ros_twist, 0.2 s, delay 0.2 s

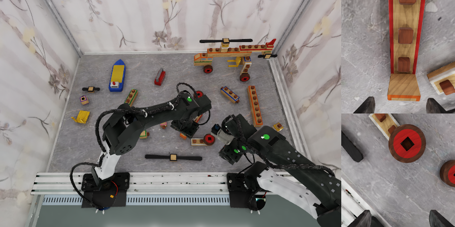R 117 -202 94, 17 20 -96, 77 -64 0, 69. L 212 -29 52, 0 1 -100, -57 -82 -1, 58. Camera -127 9 879, 47 2 -88, 1 -100 -2

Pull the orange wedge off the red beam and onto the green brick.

right_twist: {linear: {x: 0.000, y: 0.000, z: 0.000}, angular: {x: 0.00, y: 0.00, z: 0.00}}
right_gripper: {position: 0.070}
left_twist: {linear: {x: -0.002, y: 0.004, z: -0.030}, angular: {x: 0.00, y: 0.00, z: 0.00}}
left_gripper: {position: 0.057}
